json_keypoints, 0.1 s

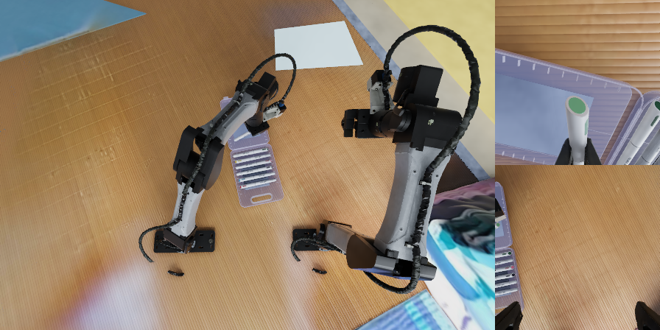R 279 -277 300, 47 -1 -88, 0 -100 1, 93. L 385 -9 54, 7 -4 -100, -90 -44 -4, 11. Camera -14 19 878, 30 0 -95, -1 -100 0
{"right": {"points": [222.0, -275.8, 405.4, 278.5, -220.1, 299.0, 278.8, -333.3, 300.2]}, "left": {"points": [376.6, -4.0, 173.5, 370.9, -15.6, 53.2, 398.9, -1.8, 54.6]}}

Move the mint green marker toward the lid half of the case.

{"left": {"points": [376.8, -3.8, 167.4, 371.7, -13.4, 47.2, 394.5, -2.0, 48.0]}}
